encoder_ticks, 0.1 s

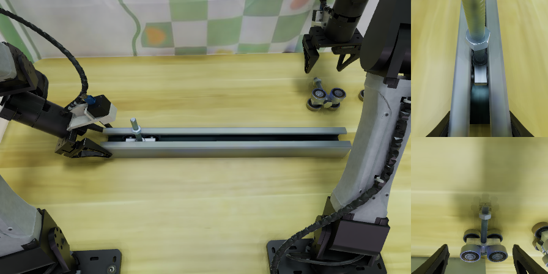R joints -12 127 111 -77 2 -13, 406 -318 77, -6 -2 -100, 3 -100 1, 75. L joints 15 105 53 -54 43 113, 252 178 25, -3 -71 -71, -100 4 1, 55. Camera -87 -3 554, 54 -4 -84, -5 -100 2
1917,3492,3307,1169,2066,1899,75,2216,3244,2649,1434,2532,3336,55

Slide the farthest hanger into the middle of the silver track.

1917,3504,3317,1154,2073,1906,74,2216,3244,2649,1434,2532,3336,13
